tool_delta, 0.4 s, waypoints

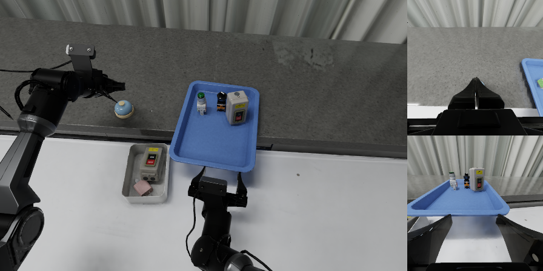R 48 566 275, 20 22 95, 98 -1 -21, 85. L -273 450 500, 1 64 77, 100 3 -5, 0. Camera 689, 0 82 58, 100 0 0

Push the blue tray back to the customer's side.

R508497534503497500500
